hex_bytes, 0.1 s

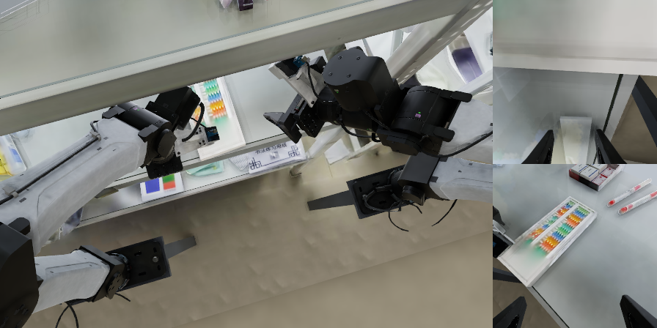R 68 558 226, -65 65 40, 53 1 85, 94. L -180 668 140, -20 98 10, 29 15 -95, 42. Camera 685, 0 98 17, 100 0 0

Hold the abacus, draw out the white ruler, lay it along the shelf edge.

8008008008008008000037F78087B07F98038006CD
